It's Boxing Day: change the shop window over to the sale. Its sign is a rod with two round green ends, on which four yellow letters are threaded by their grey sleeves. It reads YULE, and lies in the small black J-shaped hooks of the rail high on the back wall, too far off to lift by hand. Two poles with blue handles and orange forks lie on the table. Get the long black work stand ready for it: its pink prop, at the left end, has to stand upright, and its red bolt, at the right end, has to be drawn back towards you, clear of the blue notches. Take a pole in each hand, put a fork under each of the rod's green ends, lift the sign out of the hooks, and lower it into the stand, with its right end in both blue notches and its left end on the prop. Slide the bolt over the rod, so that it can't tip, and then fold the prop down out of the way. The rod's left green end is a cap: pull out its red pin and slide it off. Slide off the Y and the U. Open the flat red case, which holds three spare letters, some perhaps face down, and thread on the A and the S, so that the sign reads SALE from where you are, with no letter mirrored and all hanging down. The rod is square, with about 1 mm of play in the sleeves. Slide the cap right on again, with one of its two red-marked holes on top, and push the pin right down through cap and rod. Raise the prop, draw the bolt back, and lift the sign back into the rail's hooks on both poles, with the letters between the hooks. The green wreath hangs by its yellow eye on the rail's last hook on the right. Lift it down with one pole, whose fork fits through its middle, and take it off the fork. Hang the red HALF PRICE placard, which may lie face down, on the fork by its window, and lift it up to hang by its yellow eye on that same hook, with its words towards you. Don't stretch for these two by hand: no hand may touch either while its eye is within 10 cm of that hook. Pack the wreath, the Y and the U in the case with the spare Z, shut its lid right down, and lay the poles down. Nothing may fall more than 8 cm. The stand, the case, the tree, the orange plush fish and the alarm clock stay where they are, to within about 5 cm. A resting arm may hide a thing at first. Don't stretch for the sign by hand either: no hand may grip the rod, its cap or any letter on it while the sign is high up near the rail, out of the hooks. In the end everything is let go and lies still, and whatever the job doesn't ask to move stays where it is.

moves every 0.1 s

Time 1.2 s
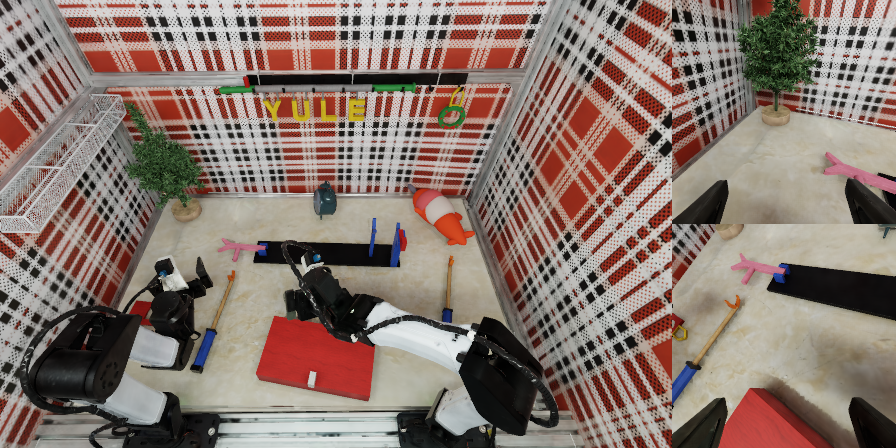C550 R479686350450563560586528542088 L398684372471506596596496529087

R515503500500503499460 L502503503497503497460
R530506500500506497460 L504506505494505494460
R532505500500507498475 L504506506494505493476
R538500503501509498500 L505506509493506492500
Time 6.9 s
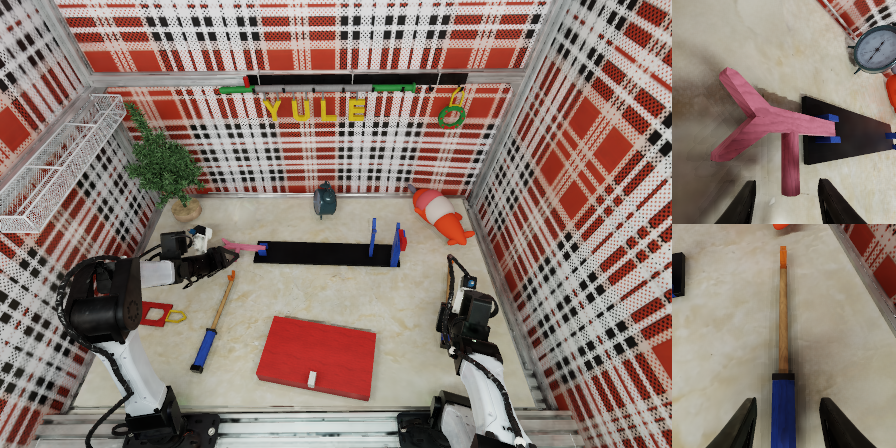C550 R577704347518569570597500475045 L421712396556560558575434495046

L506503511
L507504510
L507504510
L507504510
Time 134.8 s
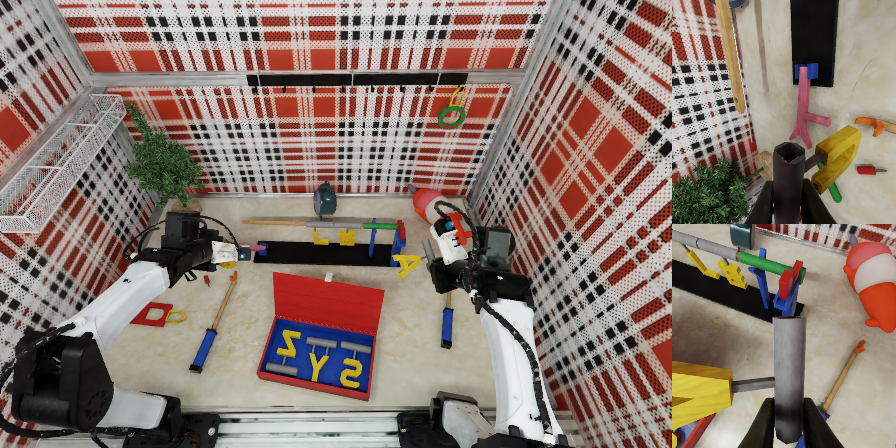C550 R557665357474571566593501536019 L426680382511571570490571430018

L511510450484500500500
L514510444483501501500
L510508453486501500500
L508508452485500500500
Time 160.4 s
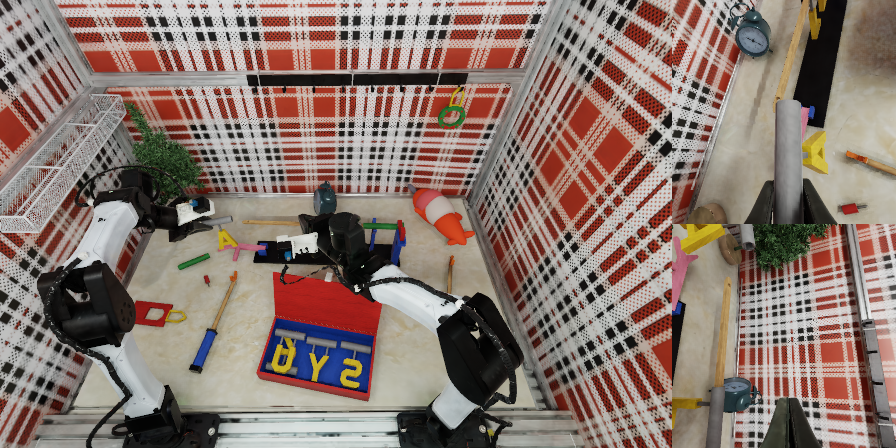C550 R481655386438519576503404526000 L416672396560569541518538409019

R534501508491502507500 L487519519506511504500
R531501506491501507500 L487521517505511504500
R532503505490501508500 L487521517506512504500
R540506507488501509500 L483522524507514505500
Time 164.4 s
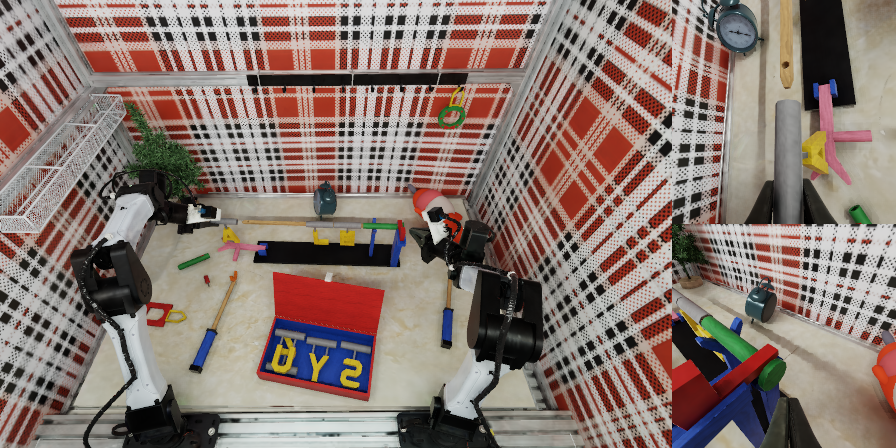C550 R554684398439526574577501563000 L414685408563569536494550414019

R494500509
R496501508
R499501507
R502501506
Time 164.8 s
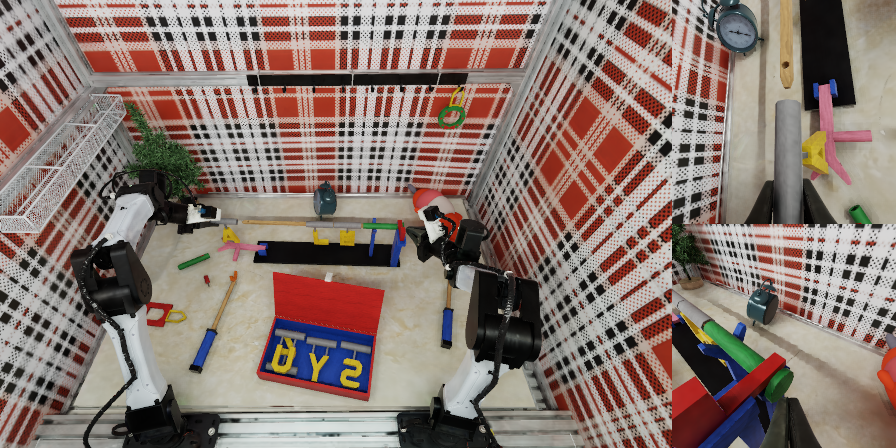C550 R551684399439526575577500563000 L414685408563569536494550414019

R503501506
R502501506
R502502506
R502501505
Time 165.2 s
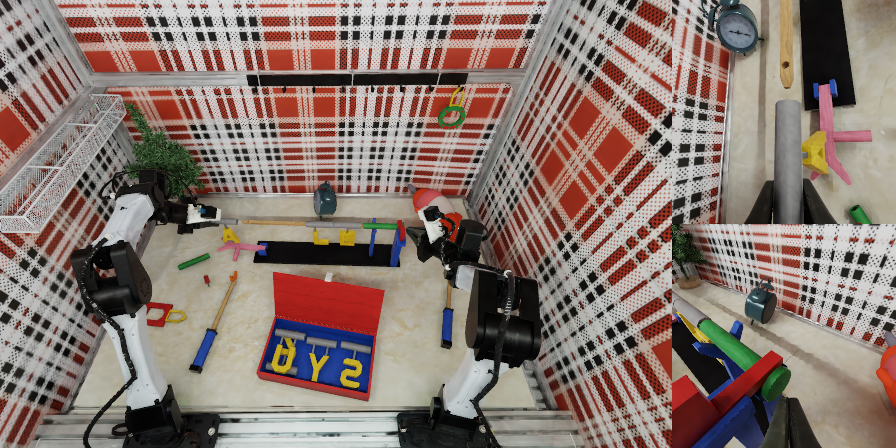C550 R552685400439527575578501563000 L414685408563569536494550414019

R501499504
R501496503
R500497502
hold
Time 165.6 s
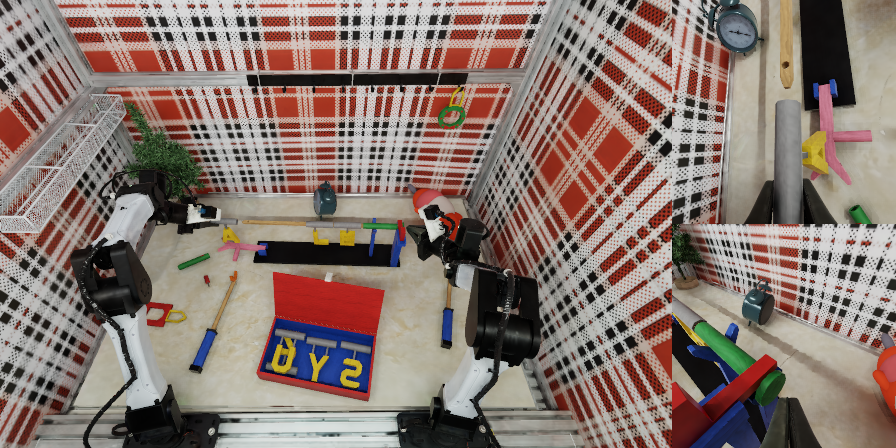C550 R552684401440526576578500562000 L414685408563569536494550414019

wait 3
L503501500
L506502500501500499500
L509502500
L511503499501500498500
L509503499
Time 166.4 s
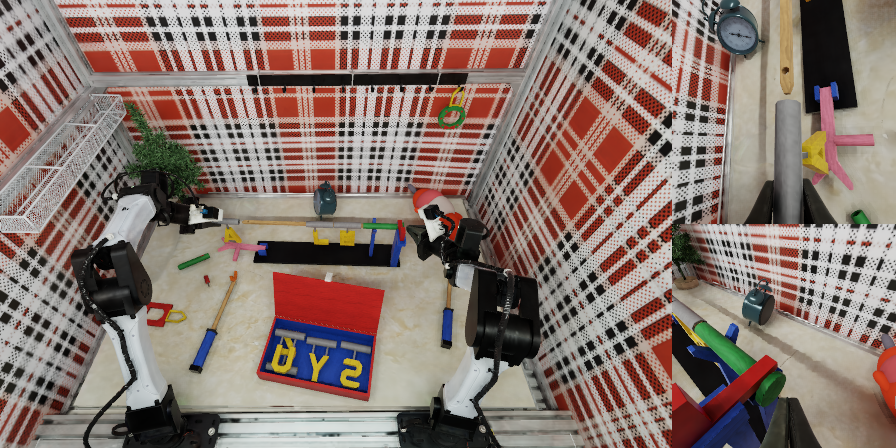C550 R552684401440526576578500562000 L416685408563569536494551414019

L506503499
L503502499
L503503498
L503502498
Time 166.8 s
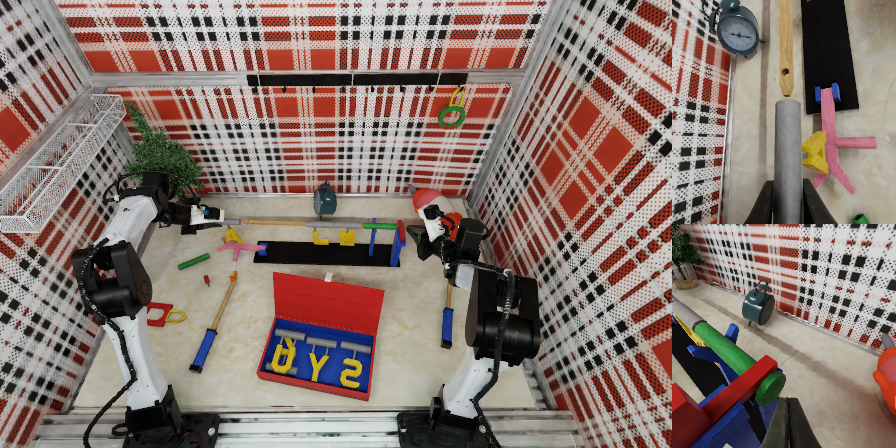C550 R552684401440526576578500562000 L416686409563569537494551414019

L503500498
L503499499
L503499499
L502499499
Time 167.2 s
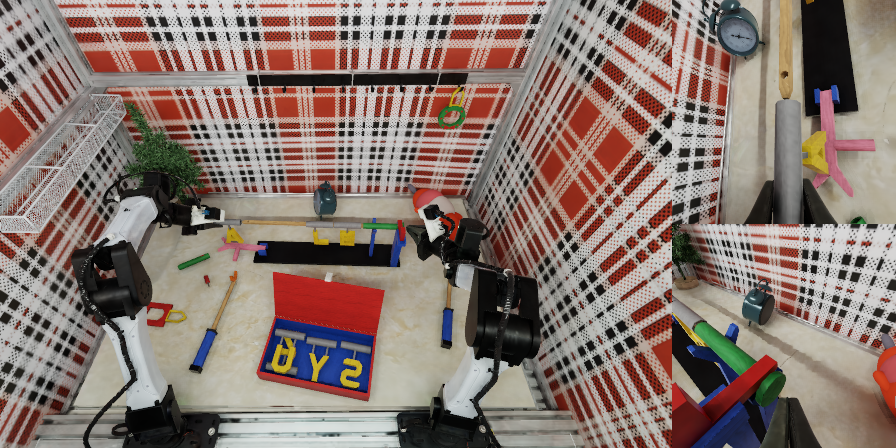C550 R552684401440526576578500562000 L417686408563568537495551414019

hold
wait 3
L503501500
L505501500501500500500
L506500500
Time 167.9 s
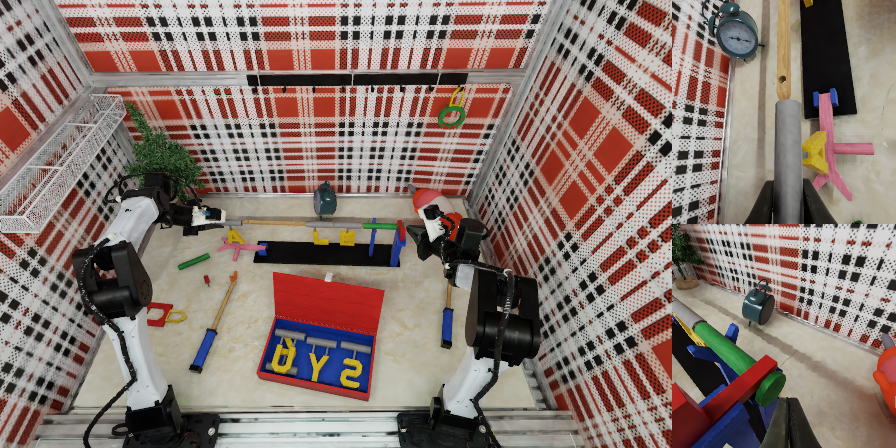C550 R552684401440526576578500562000 L418686408564568536495551414019

L507499502
L507498503503500500500
L505499503
L503500502
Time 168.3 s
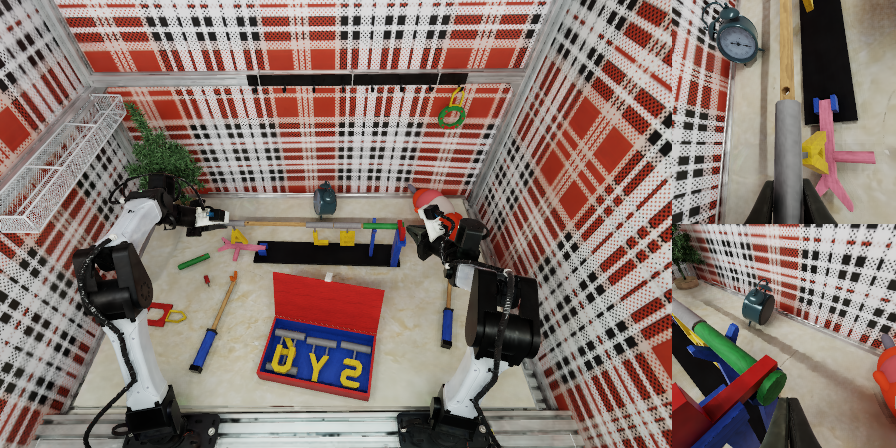C550 R552684401440526576578500562000 L420686408564567537495552415019

L500499503
L499499503
L499499502
L499499502
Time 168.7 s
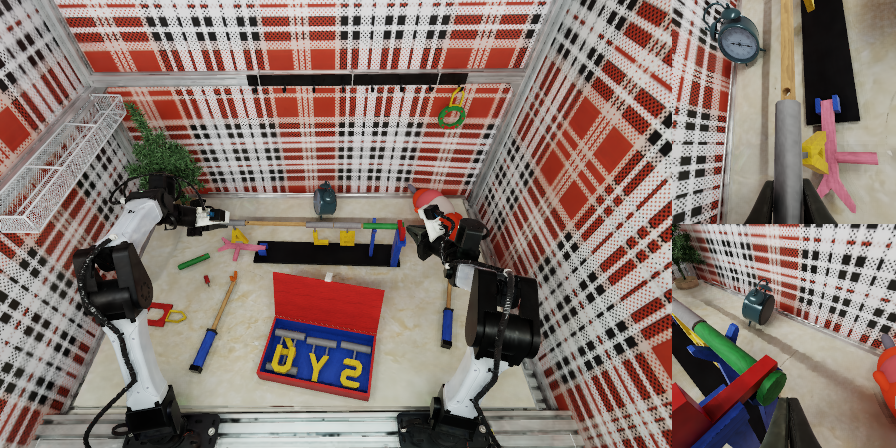C550 R552684401440526576578500562000 L421686408564567538495553415019

hold
hold
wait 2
L504500499501499500500
L509500497501498500500
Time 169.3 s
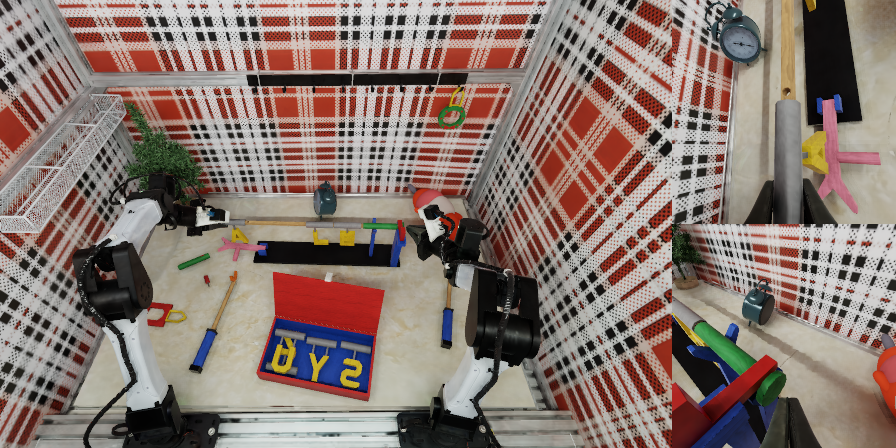C550 R552684401440526576578500562000 L421686408564566538495553415019

L519500497
L527498499
L530499502
L528502502
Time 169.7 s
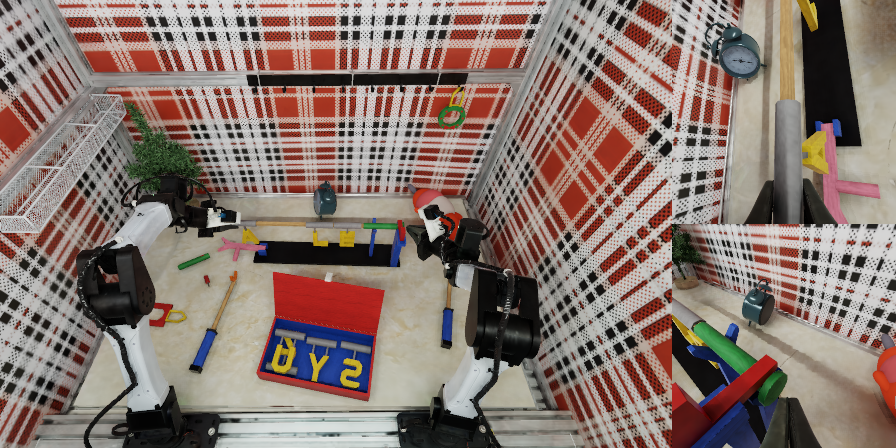C550 R552684401440526576578500562000 L430685406566565538495554416019

L526503503501497502500
L522503503501497502500
L516502504501497502500
L514500504501498502500
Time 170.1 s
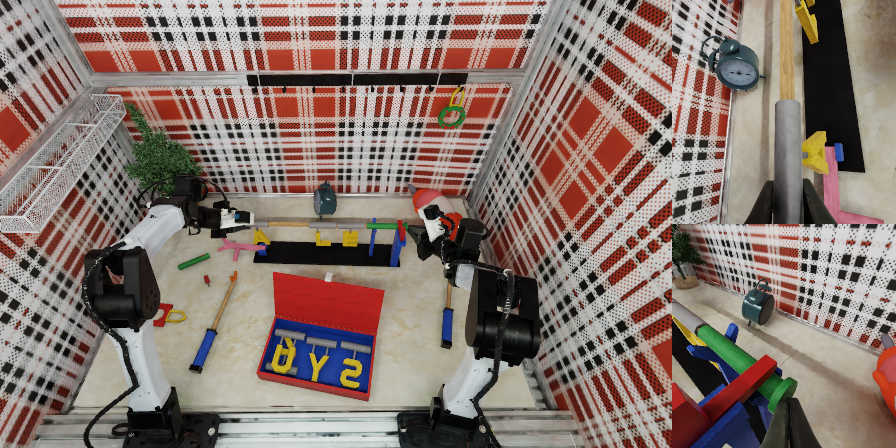C550 R552684401440526576578499562000 L438685406565565538496554416019

L512501503501498502500
L511501502501498502500
L509502502501498502500
L507501503501498502500
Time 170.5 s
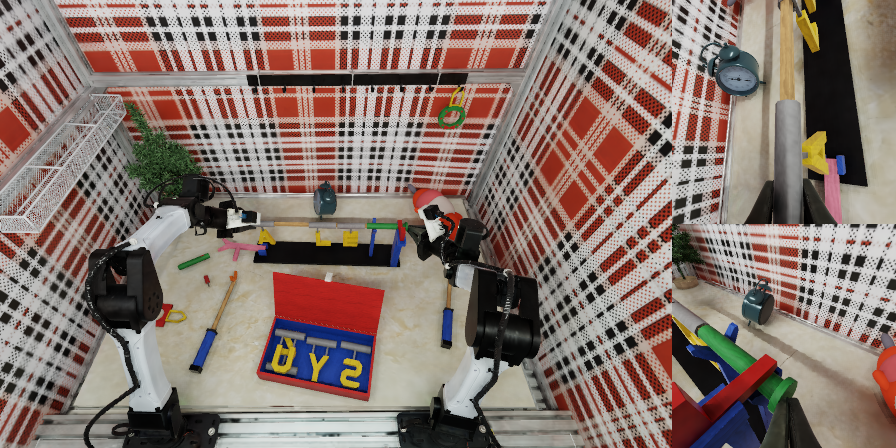C550 R552684401440526576578500562000 L442685406565565538496554416019

L507501503
L507501502
L508501502
L505501502
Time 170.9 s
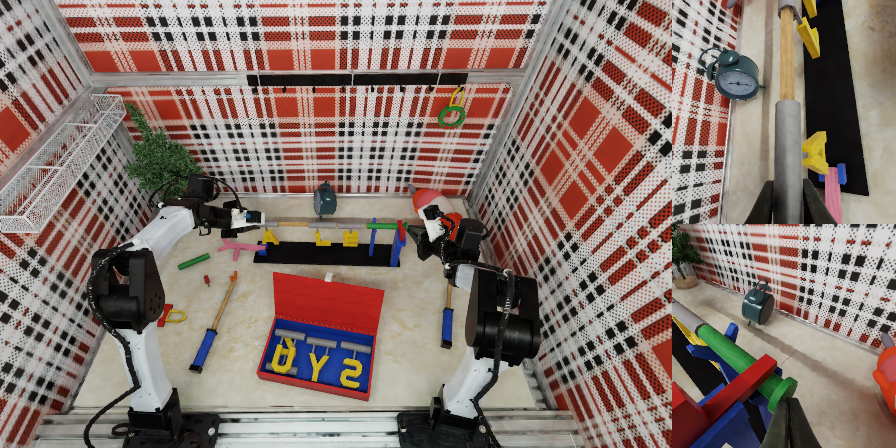C550 R552684401440526576578500562000 L445685406565565538496553416019

L502501503
L499502503
L498501503
L498501503
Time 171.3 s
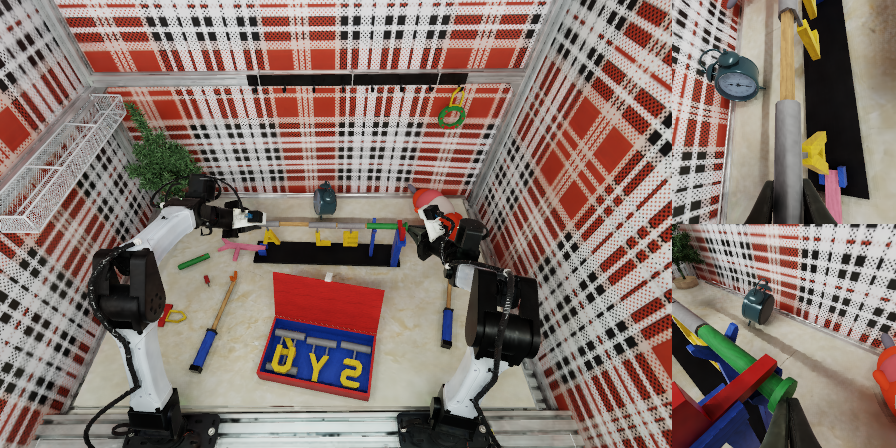C550 R552684401440526576578500562000 L446685406565566538496553416019

L498501503
L498501502
L498501502
L498501501
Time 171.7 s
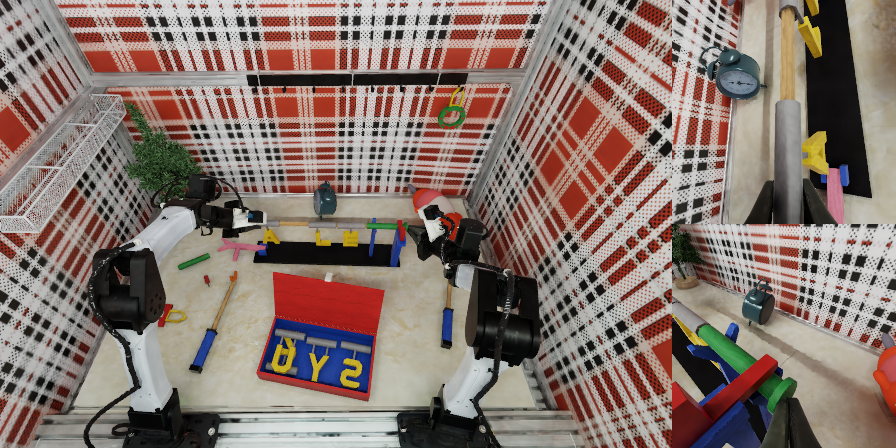C550 R552684401440526575578500562000 L445685406564566540496554416019

hold
hold
hold
hold
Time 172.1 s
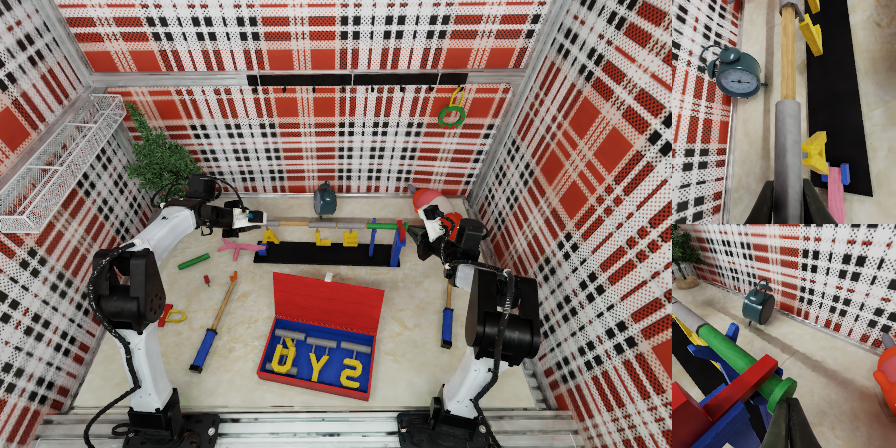C550 R552684401440526575578500562000 L445685407563566540496554416019

R501499500500500500530 L500501500500500500514
R501500500500500500530 L500501500500500500514
R500500500500500500520 L500501500500500500510
R497499499
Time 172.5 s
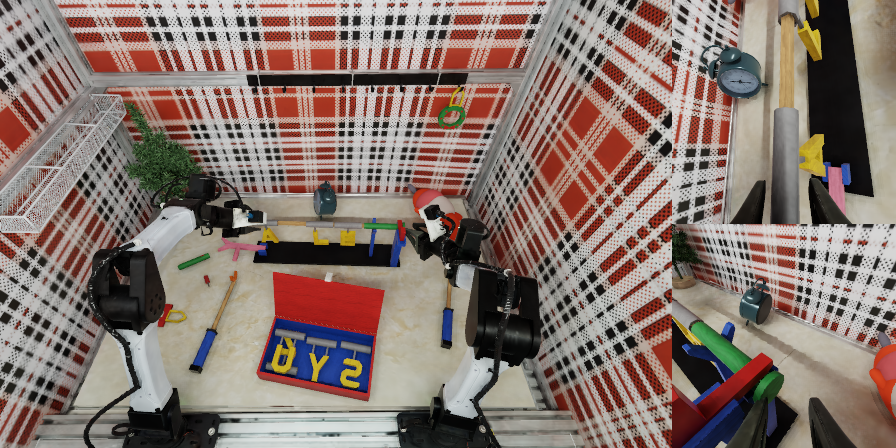C550 R553684401441526576579499561029 L445685407563566540496555416032

R497499499
R497499499
R509495490 L490492494
R520491482 L479484489
R522489469499498497500 L472475482
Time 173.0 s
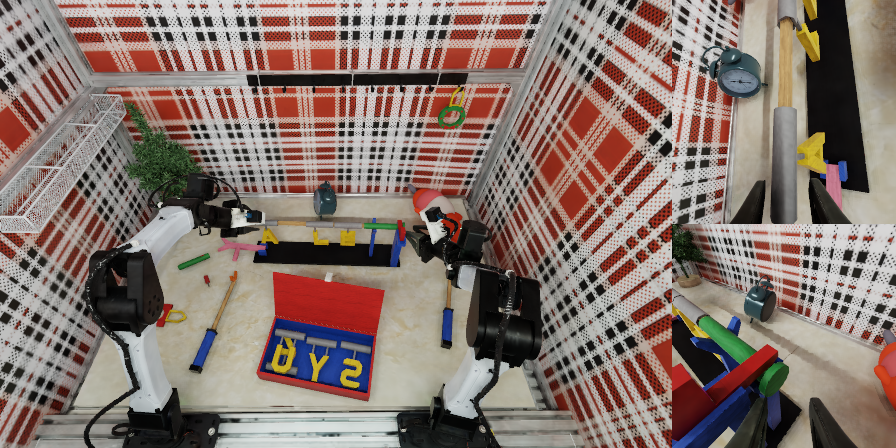C550 R554685398439527574577501563030 L443683405563566541496555416032

R523485462499498493500 L467470479
R516484468500498492500 L475477481
R504491467497496488500 L493483473498506495500
R495502464494495486500 L508485465499510491500
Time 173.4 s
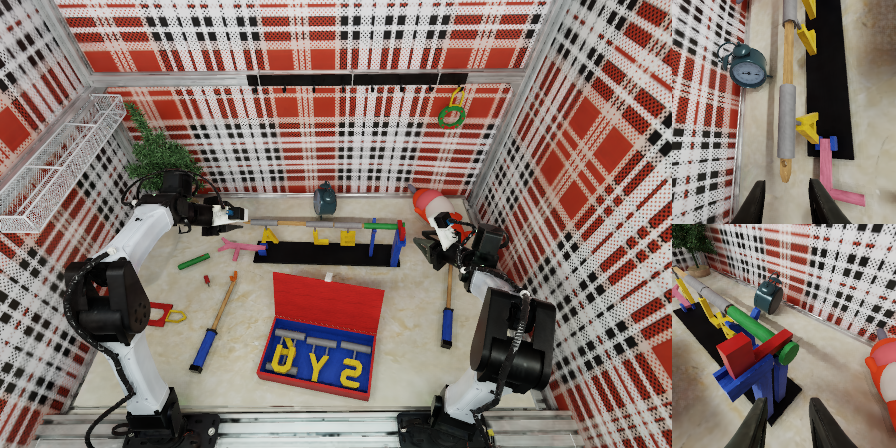C550 R557681388438532571574495567030 L436675400563566542497555417032

R493506463493496485500 L513486462499511489500
R494506462493497483500 L518485459500513487500
R494509462492497482500 L521485461501513486500
R494511461491497481500 L523487460501514485500
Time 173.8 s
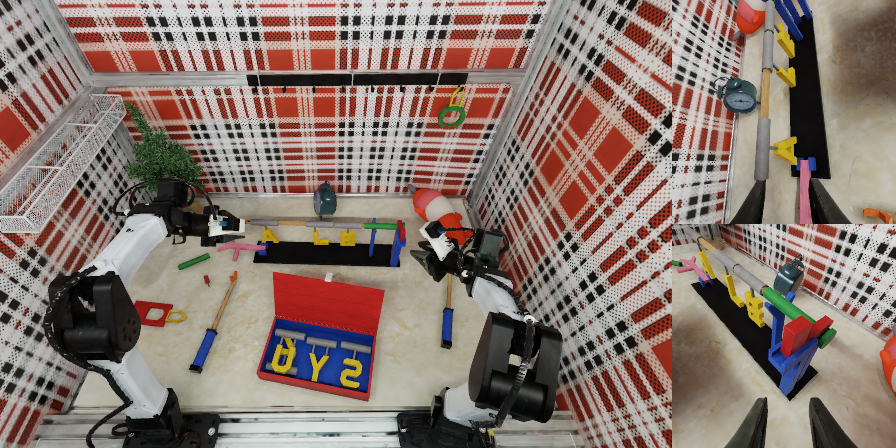C550 R553680378438543565568488572030 L440671387573559535495555417032

R495512459490497481500 L525486459501515484500
R494513457490497480500 L526483460502515484500
R495513459490497481500 L526483461503514484500
R496513458490497480500 L527483460503515484500
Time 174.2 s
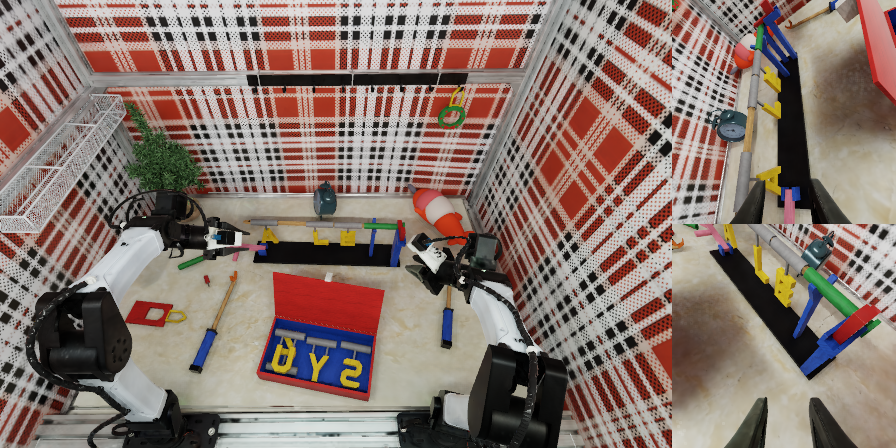C550 R548681367441556558560483578030 L446668375583549527493557418032

R497513458490497480500 L527482459503515483500
R498513459490498480500 L525482462502514483500
R498513458490498480500 L525483461502514483500
R499514458490498479500 L524482460502514483500
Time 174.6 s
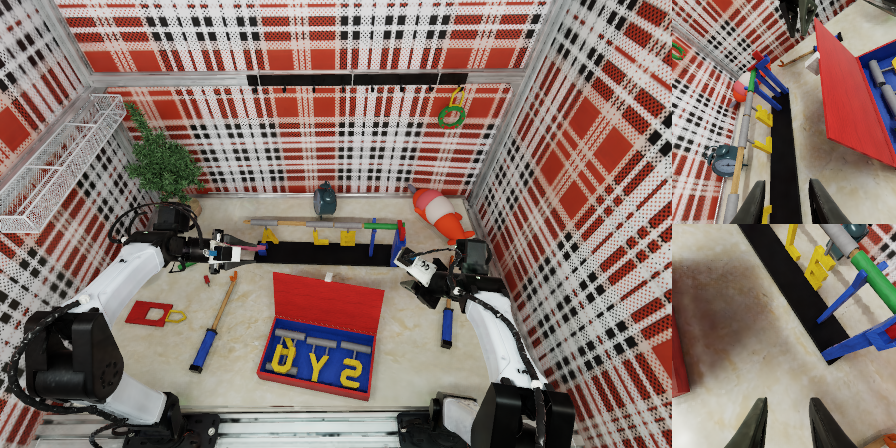C550 R543682356447569550551479583030 L453664363591537518491560421032

R501514460490498480500 L523482461501514484500
R502513460490498479500 L523481461500514483500
R502513459491499479500 L523481461500514483500
R503512460491499479500 L522483462499513484500
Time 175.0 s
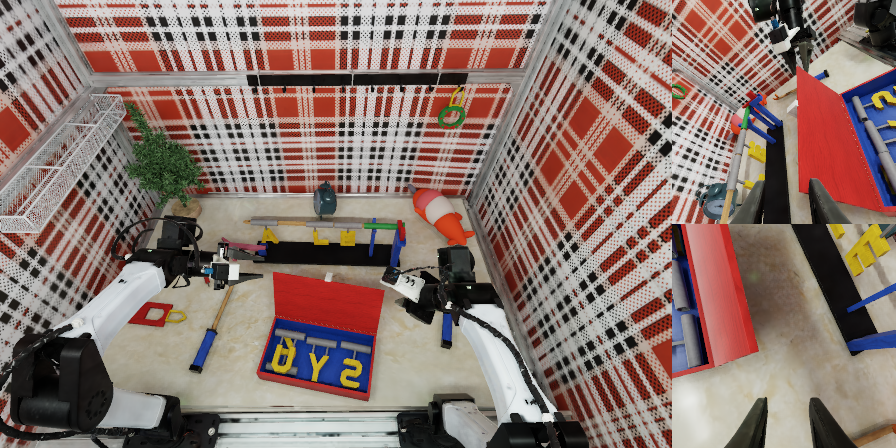C550 R539684344456580541540476589030 L459660350597524507490563423032

R503512460492500479500 L521482462499513484500
R504512462491501479500 L521480463500513484500
R504512463491502479500 L520480465500513484500
R499515467492503480500 L520478467501513485500
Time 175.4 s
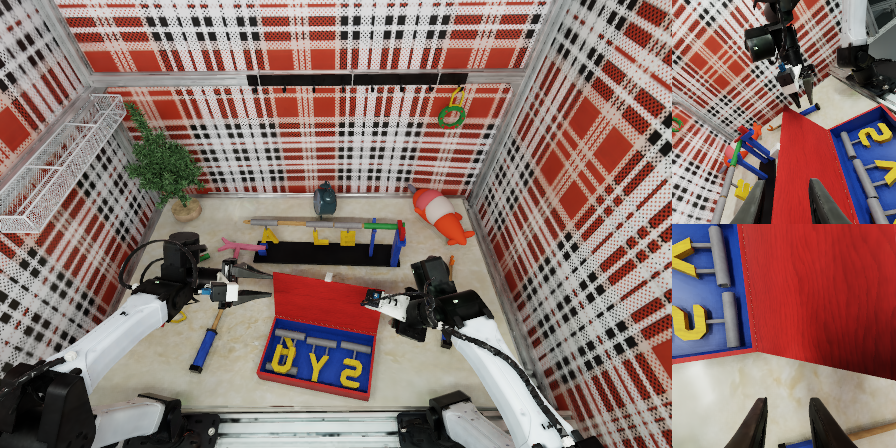C550 R533687332466589531526477594030 L466658337599510496490564424032

R493517471493504480500 L520476468502512485500
R489518475495505481500 L520474468503512485500
R487521485496507484500 L517474470503510486500
R485522495498510486500 L515476472503509487500
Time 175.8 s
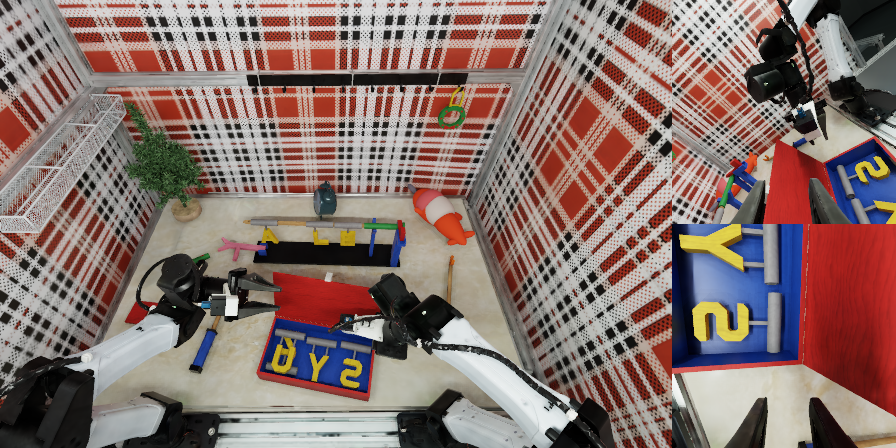C550 R524693323478595522515481597030 L471654327599498484489565425032

R481522502500510489500 L513479473503508488500
R487513507503510493500 L508482484502504491500
R484509511505509496500 L503487495501500494500
R482507512506508497500 L501493504499498496500
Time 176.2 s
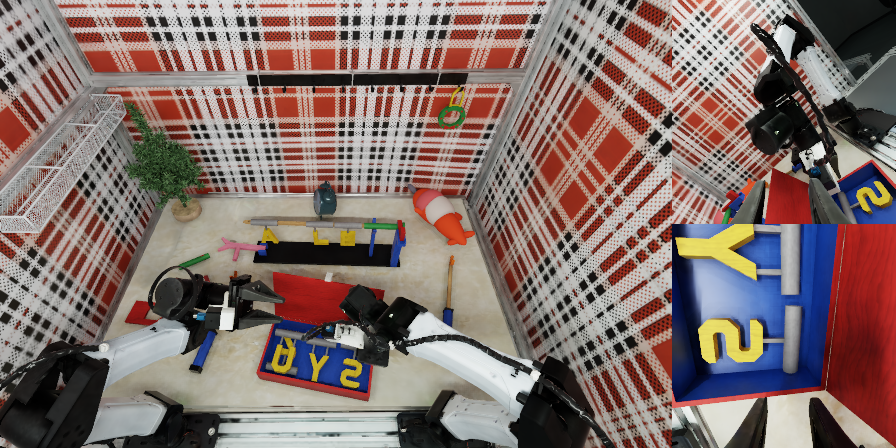C550 R517700321487597518516484597030 L473649320597492476488570429032

R478509511506506496500 L502498507497497498500
R479506513506506498500 L503501509496497499500
R483499516507506500500 L503502509496497499500
R488498518507506501500 L503503508496497500500
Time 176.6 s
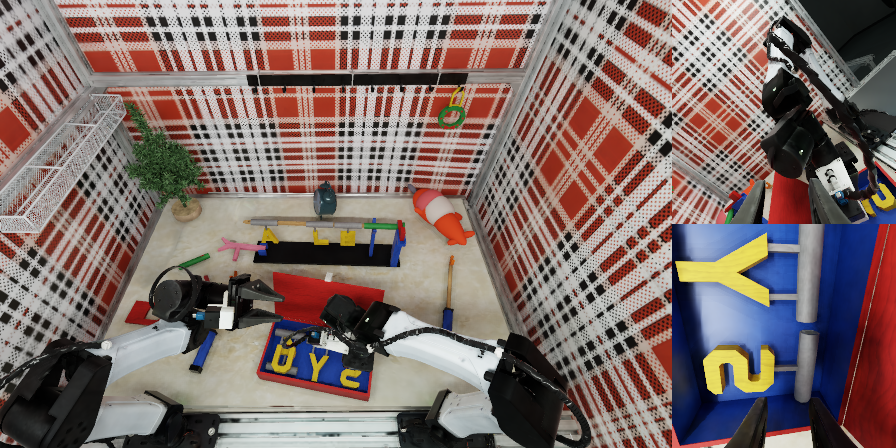C550 R511705320490598517515485598030 L473649321597491477490569428032

R492499517507505501500 L502502506497498500500
R495501516506505500500 L501500503
R497501514506504500500
R499502513506504499500
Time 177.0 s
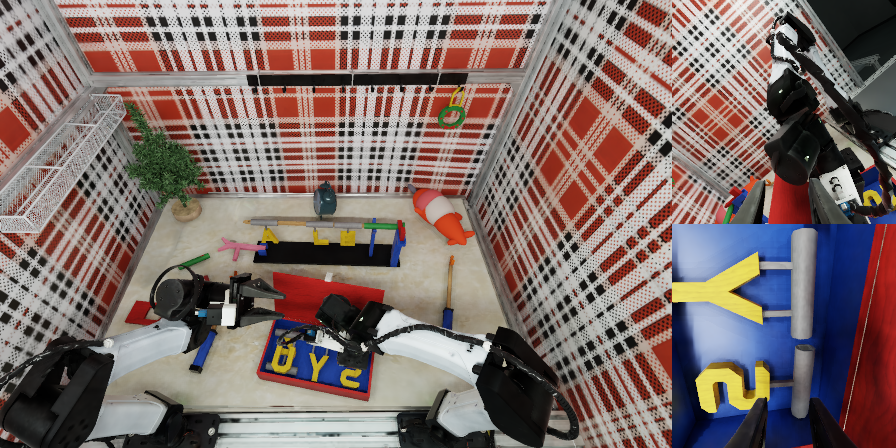C550 R509707322489598518517484597030 L474649322597490479491567427032

R500503512506504499500
R502505511505504498500
R504506510504504497500
R505503509504504497500
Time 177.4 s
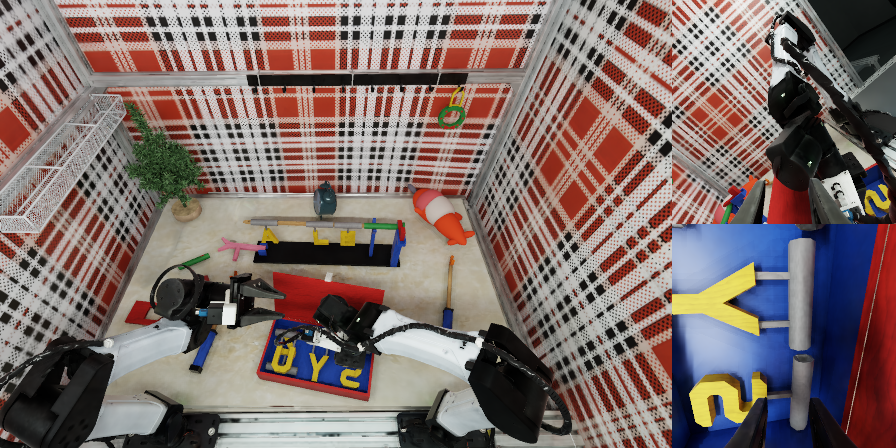C550 R507709323488598519517483597030 L474649322597490479491567426032

R506500509504504498500
R506499508504504498500
R507499508504504498500
R507499508504504497500
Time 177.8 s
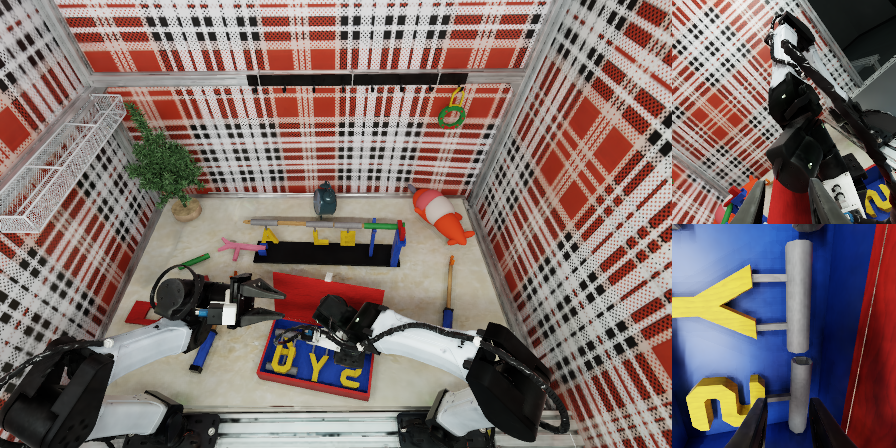C550 R507709323489597520518482597030 L474649322597490479491567426032

R507499507504503498500
R505498505503502498500
R504499503
R501498502
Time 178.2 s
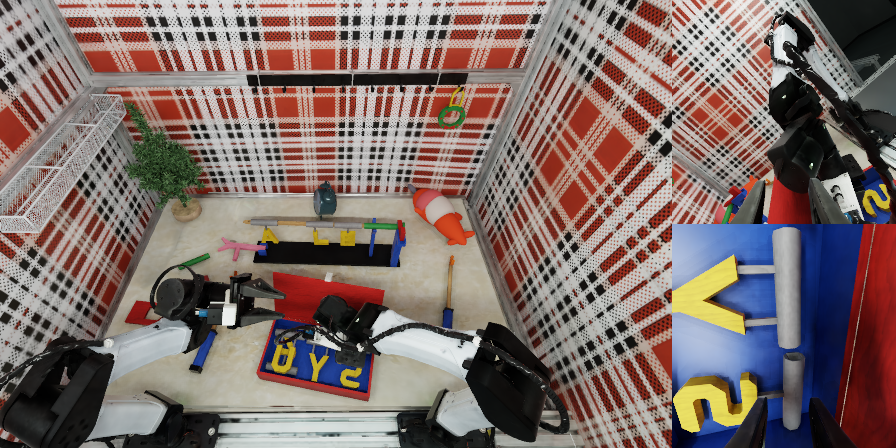C550 R508709325491597522519479596030 L474649322597490479491567426032

hold
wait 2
R499505504499501501500
R499511508
R499513509
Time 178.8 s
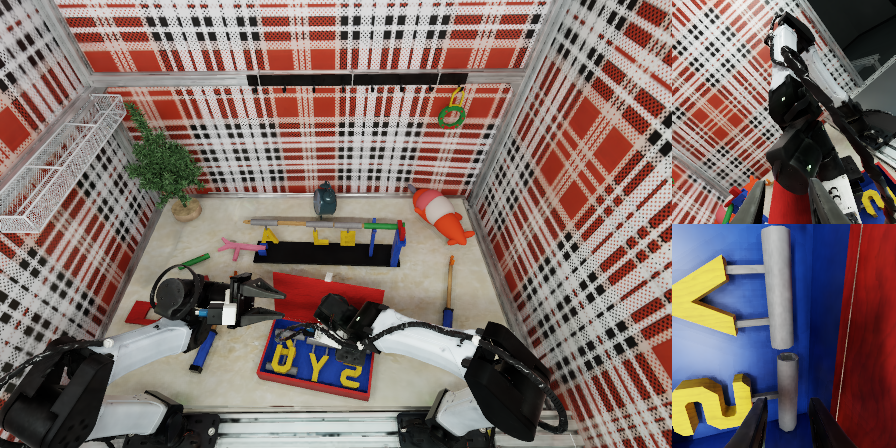C550 R509710326492597523521479595030 L474649322597490479491567427032

R498517507
R497516504
R496515504
R497511503
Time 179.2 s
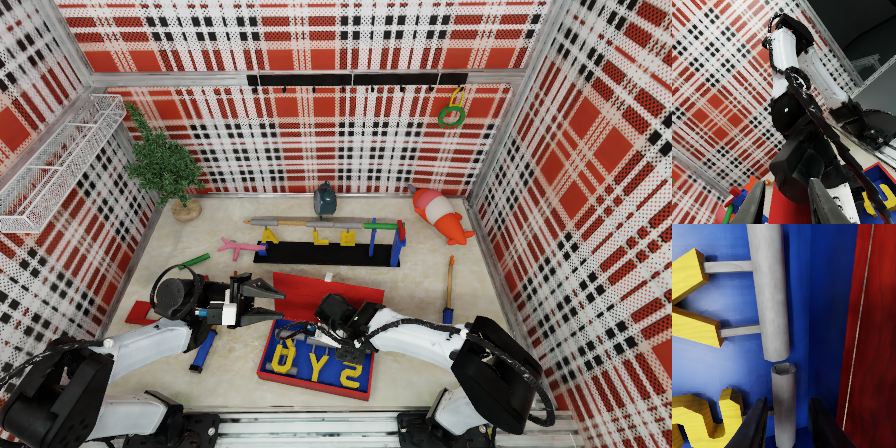C550 R509714328492597523522479595030 L474649322597490479491567427032

R497511502
R497511502
R497513501
R497514502
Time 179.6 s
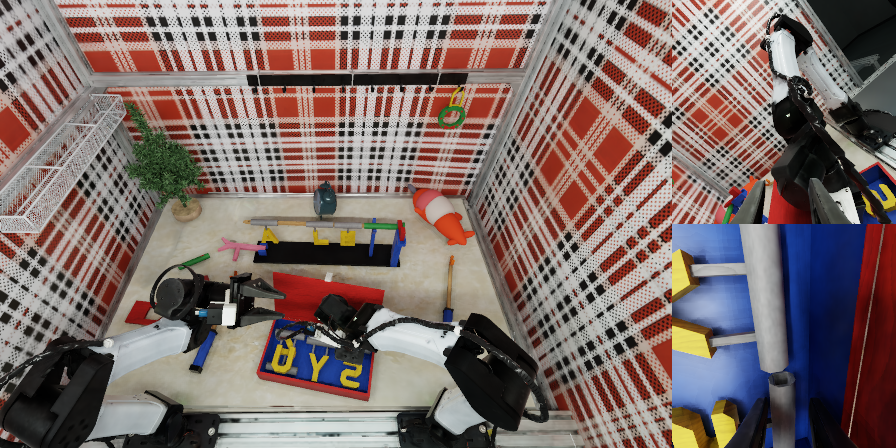C550 R508716329492597524522478595030 L474649322597490478491567427032

R498511501
R498508500
R498505500
R499505499
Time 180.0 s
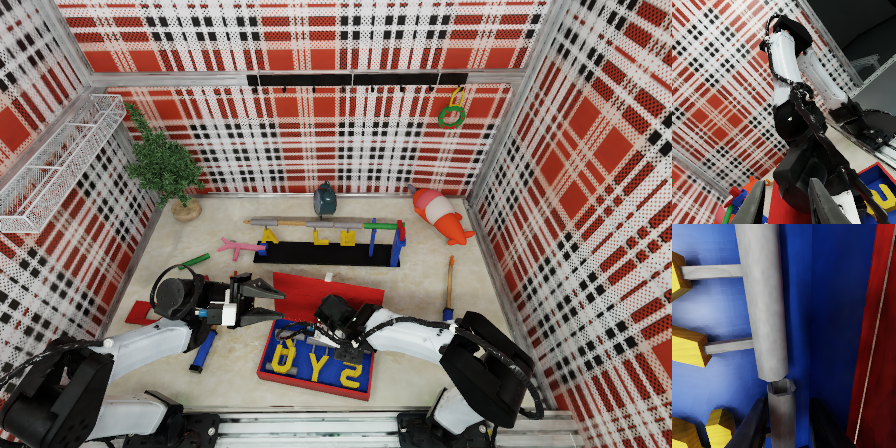C550 R508717329492597524522478595030 L474649322597490478491567427032

R499505499
R499505499
R499505498
R500503498
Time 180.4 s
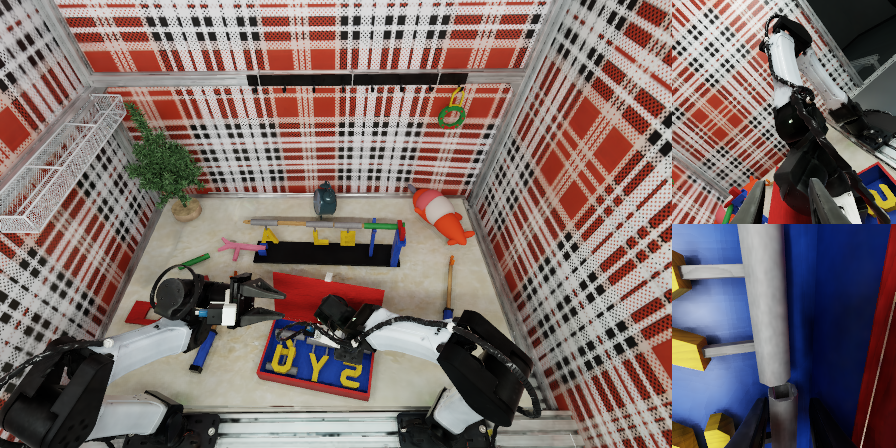C550 R508718329492597523521479596030 L474649322597490478491567427032

hold
hold
hold
hold
R500500500499501500495 L500500500500500500506
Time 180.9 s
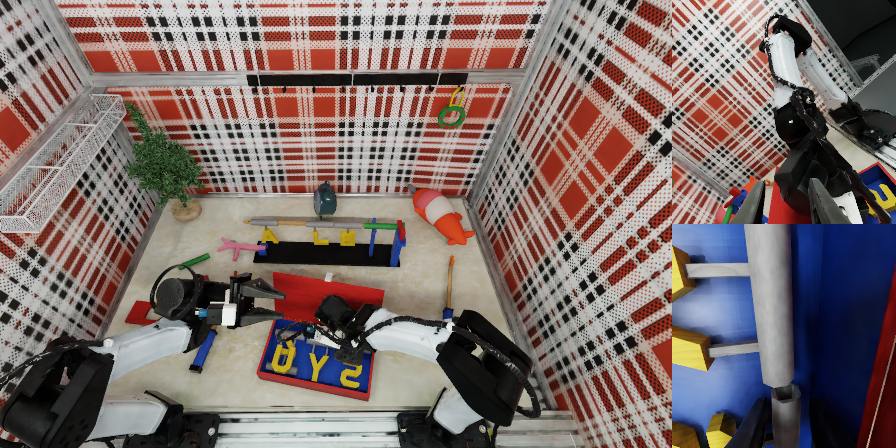C550 R508718329491597522520480596029 L474649322597490478491567427033

R500500500500501500495 L500501500500500500506
R500500500500501500492
R500500500500501500492
R500500500500500500492
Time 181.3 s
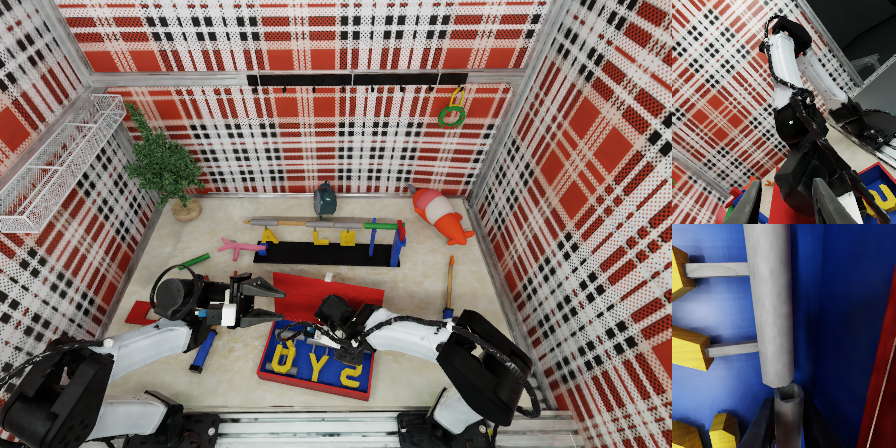C550 R508718329491597522520480596019 L474649322597490478491568427037

R500500500500500500492
R500500500500500500493
R500500500500500500495
R500500500500500500506
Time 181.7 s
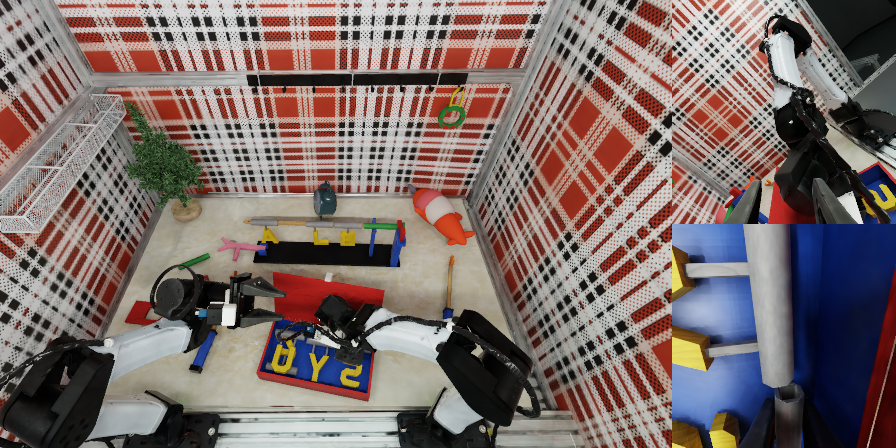C550 R508718329491597522520480596018 L474649322597490478491568427037

R500490500
R500481500
R500468500
R498456502
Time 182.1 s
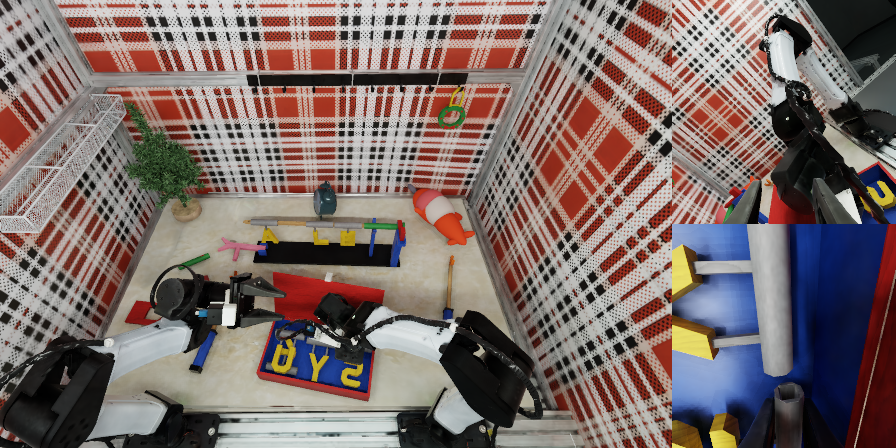C550 R508715329492597521520481596018 L474649322597490478491568427037

R498447501500499503500
R500446498499497503500
R503457495498497502500
R501463490495490504500
